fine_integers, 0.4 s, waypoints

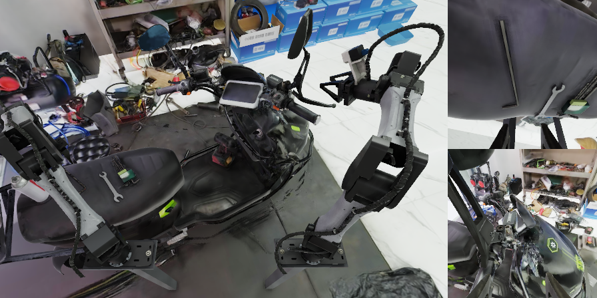R 420 -346 417, 67 65 -36, 67 -73 -8, 50. L 319 560 125, -17 -18 -97, 76 -65 -1, 30. Camera -166 -31 950, 55 0 -83, -1 -100 -1
42034,-34559,41704,-21297,-7624,-14087,5024,31853,55986,12522,27436,12768,-3521,3019

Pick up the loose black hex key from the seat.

42824,-32965,41773,-20376,-8080,-14350,5001,30570,55695,11971,26807,13508,-4732,2977
